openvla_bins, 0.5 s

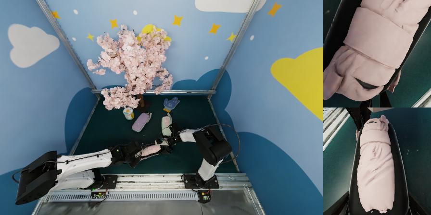R -16 291 762, -78 54 32, -25 -74 62, 80. L -161 350 716, 26 48 83, 69 51 -51, 10. Camera 803, 2 -63 -78

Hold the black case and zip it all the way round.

128 128 128 127 127 128 113 138 132 125 118 115 109 21
